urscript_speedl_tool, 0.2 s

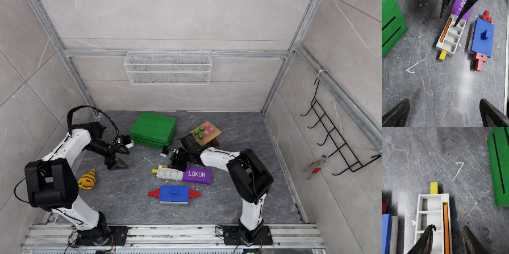R -90 803 443, -71 69 13, 16 -3 99, 35. L -290 733 422, 64 77 0, 23 -20 -95, 87. Camera 877, 1 76 65, 100 -1 0

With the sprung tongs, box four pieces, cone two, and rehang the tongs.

speedl(in_tool([-0.081, -0.007, -0.123, -0.55, -0.01, 0.32]), a=5) # right
rq_move(103) # right
speedl(in_tool([-0.083, -0.007, -0.058, 0.18, -0.30, -0.60]), a=5) # left
rq_move(11) # left
